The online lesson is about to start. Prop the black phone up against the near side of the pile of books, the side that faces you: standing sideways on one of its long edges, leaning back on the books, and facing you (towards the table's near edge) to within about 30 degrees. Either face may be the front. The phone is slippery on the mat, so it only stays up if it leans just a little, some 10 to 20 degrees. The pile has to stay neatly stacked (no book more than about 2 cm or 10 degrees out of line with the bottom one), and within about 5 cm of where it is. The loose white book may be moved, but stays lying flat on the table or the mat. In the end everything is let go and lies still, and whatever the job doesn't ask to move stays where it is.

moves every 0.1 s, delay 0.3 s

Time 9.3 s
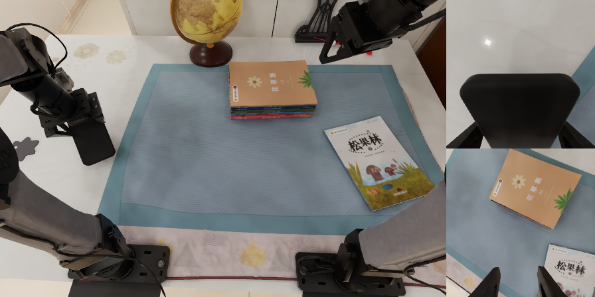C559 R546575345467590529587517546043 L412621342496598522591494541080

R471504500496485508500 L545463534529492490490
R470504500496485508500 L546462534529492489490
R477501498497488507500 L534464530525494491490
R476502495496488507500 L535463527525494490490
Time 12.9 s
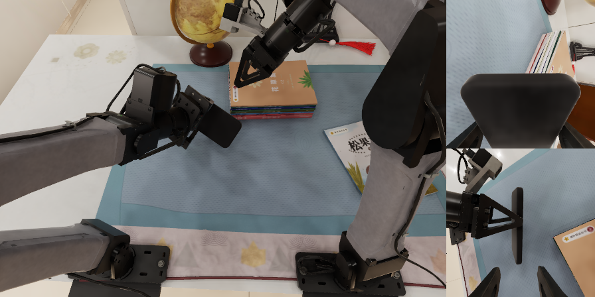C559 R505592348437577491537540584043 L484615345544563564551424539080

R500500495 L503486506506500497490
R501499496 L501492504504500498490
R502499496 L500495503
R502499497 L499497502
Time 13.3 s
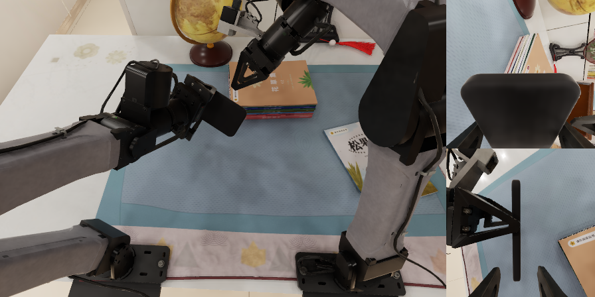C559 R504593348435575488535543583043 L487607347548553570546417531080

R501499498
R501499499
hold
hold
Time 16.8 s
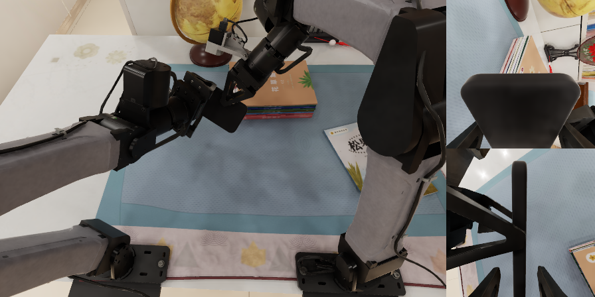C559 R498602344436576486534543584032 L487605347549550572545415528080

R500500500500499500489
R500500500500500500489
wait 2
L501500500500500501514
L500500500500500501512
L501500500500500500511
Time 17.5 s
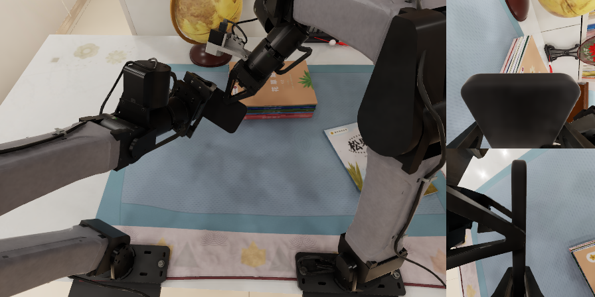C559 R498602344436576486534543583013 L487606347549550572545415528080

R498498499 L501502499
R498497499 L501504499
R498497499 L501504499
R497497499 L497500494500500500500
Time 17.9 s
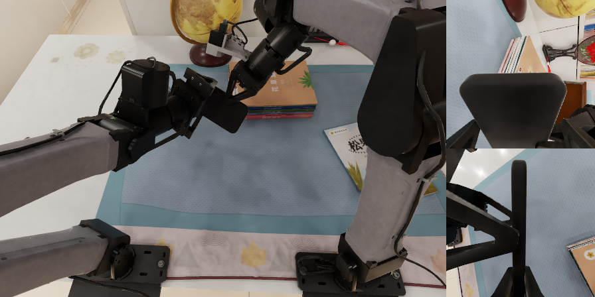C559 R499602344438577487535542584013 L487604347549549572545415527091

R497497499 L494496489502499499500
R498497499 L486489480506499499500
R499498500 L479483475508499499500
R506494503502498498490 L472479479507499506500
R512488506505496496490 L466485484502499514500
R525482510509491492490 L468497487496499520500
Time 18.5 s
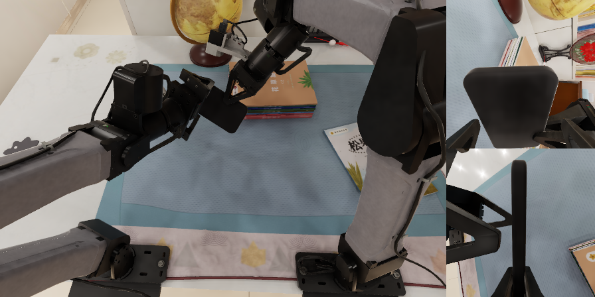C559 R498602344437576486534543584013 L485600344550543575542412522091

R537480513513488489490 L473499488493500521500
R534490509509490490490 L483503489493502516500
R542504506506489486490 L489510490492502511500
R547511503505486484490 L494515491492501507500
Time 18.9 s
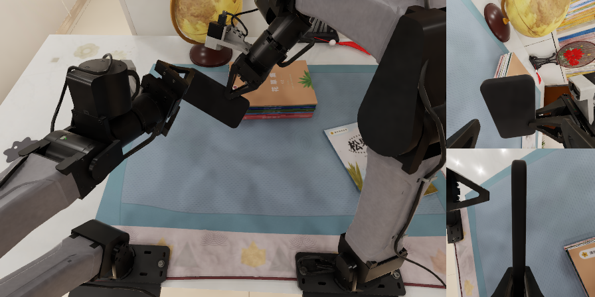C559 R500596345439578489530537588013 L476590341544538581549414514091

R540511503505487486490 L497513493493501504500
R544516504505486485490 L498508495495501503500
R547522503505484484490 L498505496496501502500
R544522503504485485490 L499503497497500501500
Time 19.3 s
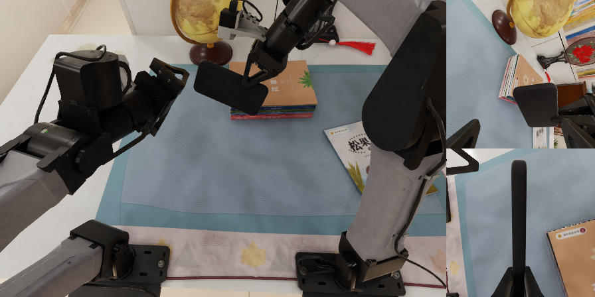C559 R510593348447584492524524594013 L473590340541544580557419516091

R545529503502485485490 L499501498
R543535502500485486490
R541539499498486486490
R538539499497487487490
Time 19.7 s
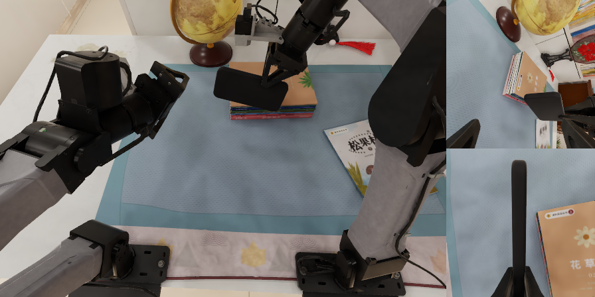C559 R520595349457590494514513598013 L472591339541548578558421518091

R531536504498490489490 L500498501
R524532508498492492490
R519530510498494493490
R517528508497496494490
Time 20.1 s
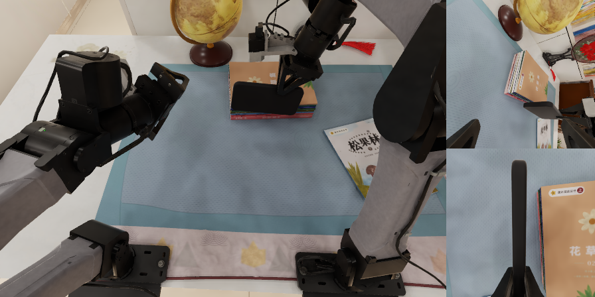C559 R529601349466593491504511599013 L472592338540549577559421519091

R516525507497497494490
R516523506496498494490
R517523506496498494490
R517524506496498494490
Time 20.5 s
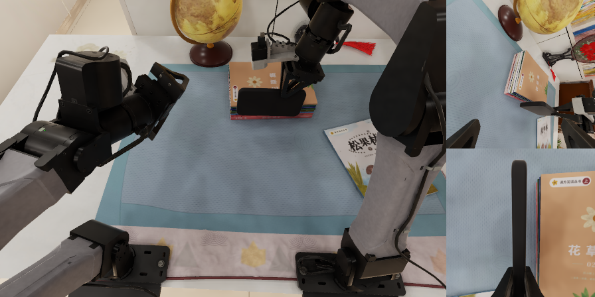C559 R531606351468594490499510599013 L472592338540549577559421519091

R516521506497498494490
R515517505498498495490
R513514504498499495490
R513513503497499495490
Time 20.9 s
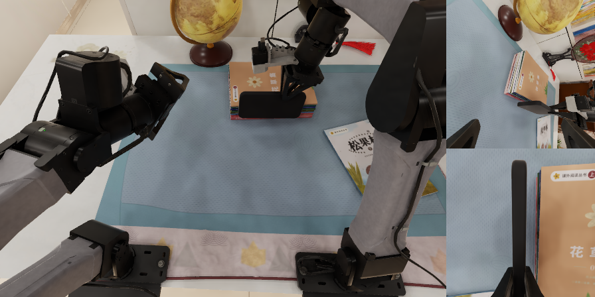C559 R533609352470595488498512599013 L472592338540549577559421519091

R513513502497499495490
R513513502497499495490
R512510502498500496490
R508505502499500497490
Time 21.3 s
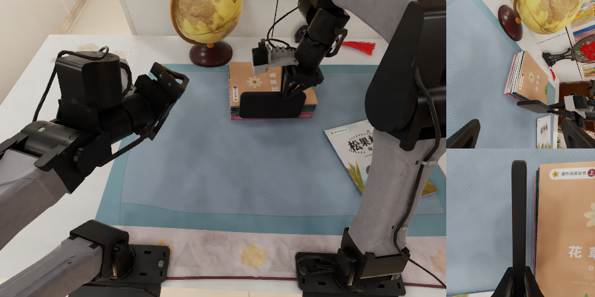C559 R533610353470595488497511599013 L472592338540549577559421519091

R504500501
hold
hold
hold
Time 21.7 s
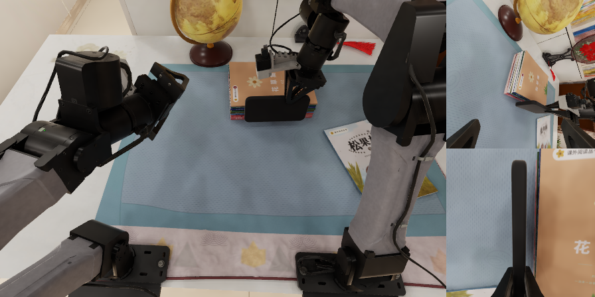C559 R536613353474596486497514599013 L472592338540549577558421519091

hold
hold
hold
hold
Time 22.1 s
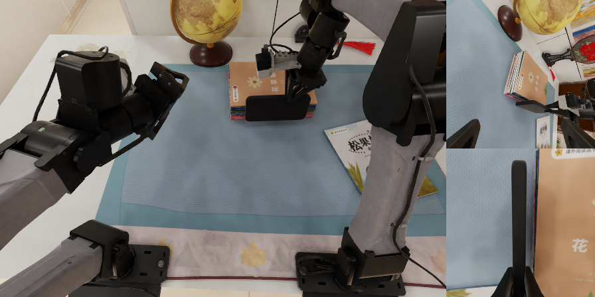C559 R536613353474596487497513599013 L472592338540548578558421519091

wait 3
R499504504499500500508
R499508508
R499509508
R500511505497500500500
R500510504
R500507504
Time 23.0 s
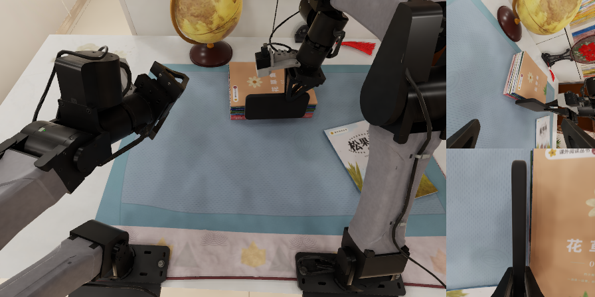C559 R536614355474596487497513599013 L472591338540548578558421519091

R500507501498500500500
R500508501497500500500
R501507500
R500508499
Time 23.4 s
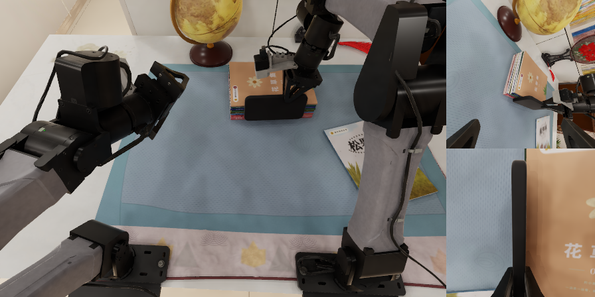C559 R536617357474596486497514599013 L472591338540548578558421519091

R500509499497501500500
R501507499
R501507499
R500504499
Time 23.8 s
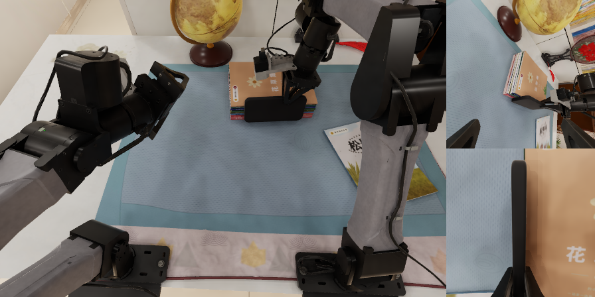C559 R536619357475595483497516599013 L472591338540548578558421519091

R500503499
R500503499
R500503499
R500503499
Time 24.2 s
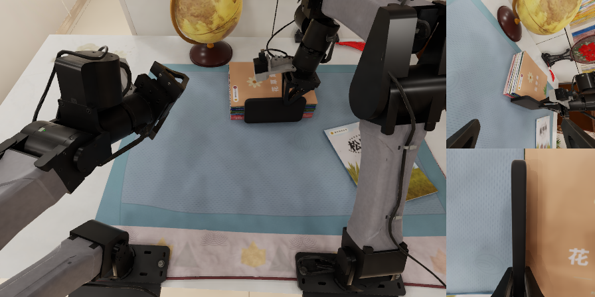C559 R536620357475595482497518598013 L472591338540548578558421519091

R500503500
R500503500
R500503500
R501502500
R501502500
R500502500
R500502499
R500502499
R500502500
R500502500
R500502499500500500514
R500502499
R500501500500500500496
R501500500500500500495
R501500500501500500495
hold
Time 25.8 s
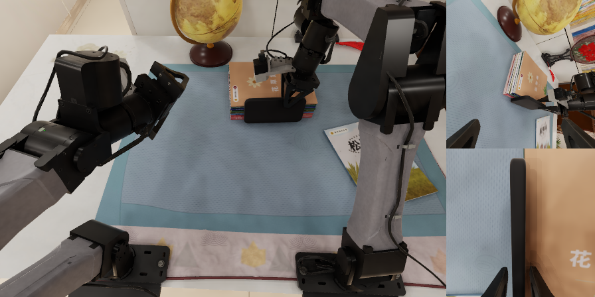C559 R536620357474595482498518598024 L472591338540548578558421519091

hold
R500498501
R500497501
R500497501
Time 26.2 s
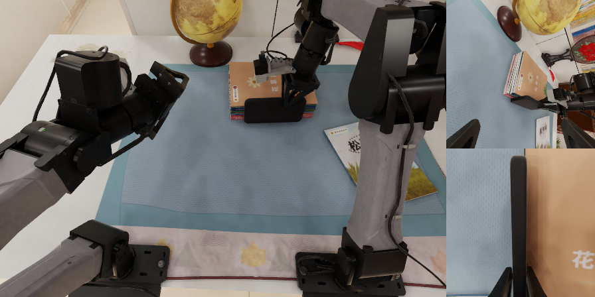C559 R536621357474595481498519598017 L472591338540548578558421519091

R500497501
R500496501
R500496501501499500514
R500496500501499500514
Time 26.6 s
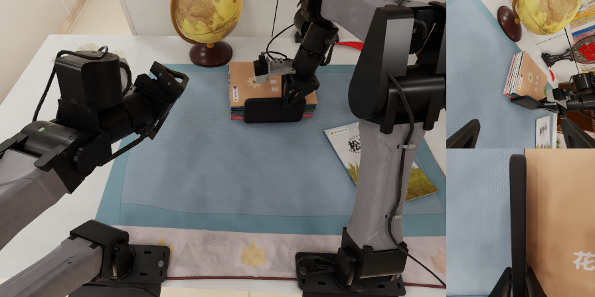C559 R536621357474595481498519598017 L472591338540548578558421519091

R500496500501500500508
R500497503
R500497503
R500497503
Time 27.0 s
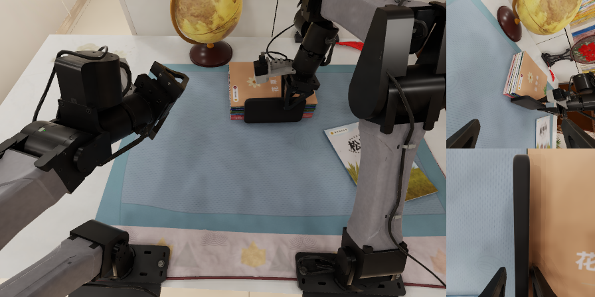C559 R536621356474595480498520598030 L472591338540548578558421519091

R500491504504500500500
R500485505506500500500
R501473504508501500512
R502463503510502500512
R509456500510509499507
R515454498509515498500
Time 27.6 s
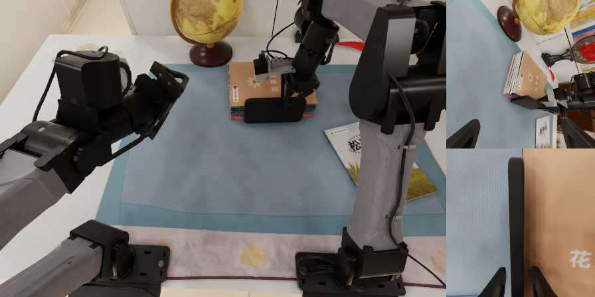C559 R536620357474595483498517599033 L472591338540548578558421519091

R519461496506519498500
R520471493503521497500
R513486492499515497500
R507497493497509497500
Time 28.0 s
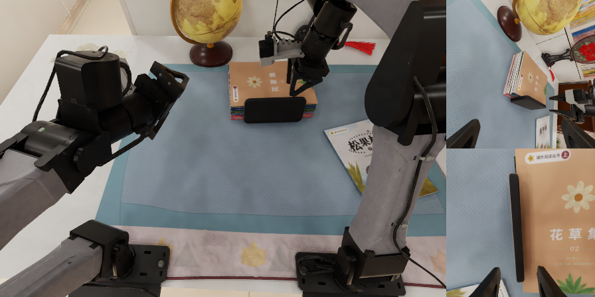C559 R538607359473596497505505600042 L472591338540548578558421519091

R504502495497505498500
R503503495497503498500
R503502495497502498500
R503501496498501498500
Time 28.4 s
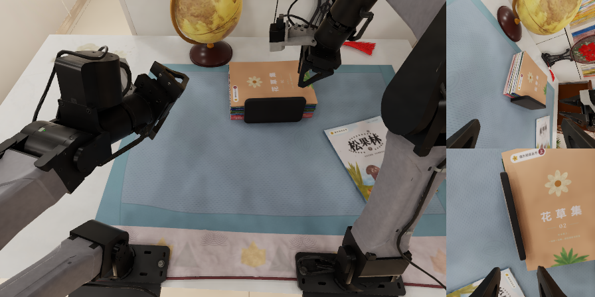C559 R542601358473596504519501598042 L472591338540548578558421519091

R503501496
R502501496
R501501496
R501500497
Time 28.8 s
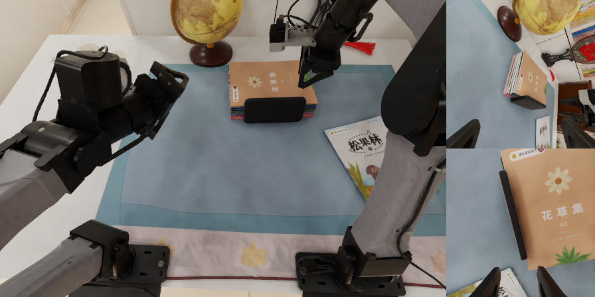C559 R542601358474597503520502598042 L472591338540548578558421519091

R500500497
R500500497
R500500498
hold
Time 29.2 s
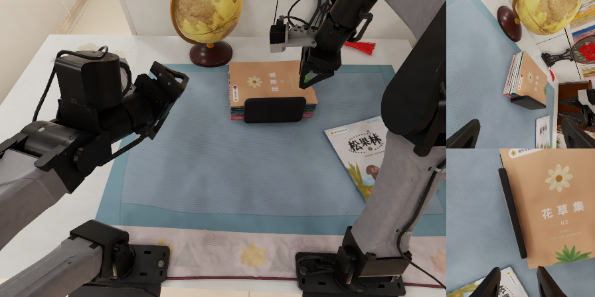C559 R542602358475597503521502598042 L472591338540548578558421519091

hold
hold
hold
hold
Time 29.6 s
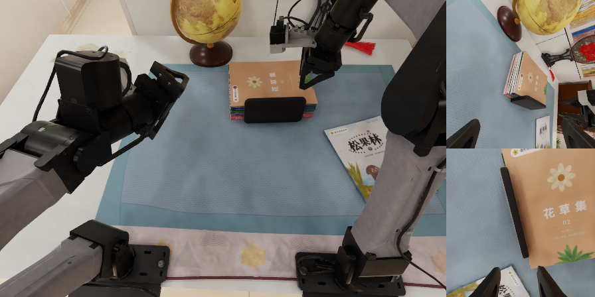C559 R542602357475597502521503598042 L472591338540548578558421519091

hold
hold
hold
hold
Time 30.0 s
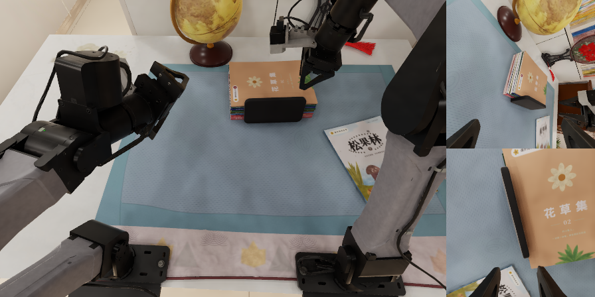C559 R542602357475597502521503598042 L472591338540548578558421519091

hold
hold
hold
hold
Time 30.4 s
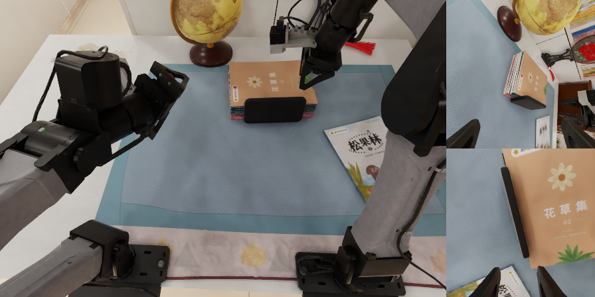C559 R542602357475597502521503598042 L472591338540548578558421519091

hold
hold
hold
hold
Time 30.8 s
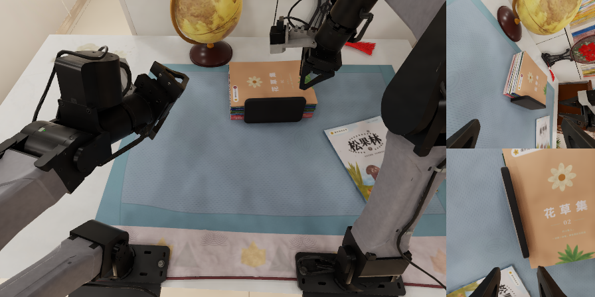C559 R542602357475597502521503598042 L472591338540548578558421519091

done
